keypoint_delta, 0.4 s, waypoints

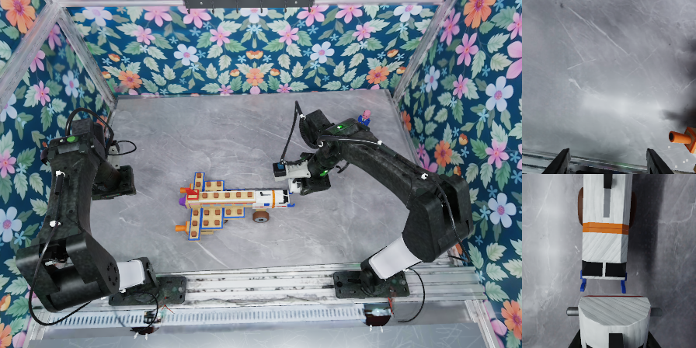R 122 726 397, -29 96 -1, -10 -2 99, 39. L -366 705 362, -4 99 13, 98 1 20, 54. Camera 877, 1 86 51, 100 -1 0

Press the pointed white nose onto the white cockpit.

R503509489491498539501500463 L500500500496500499504500501
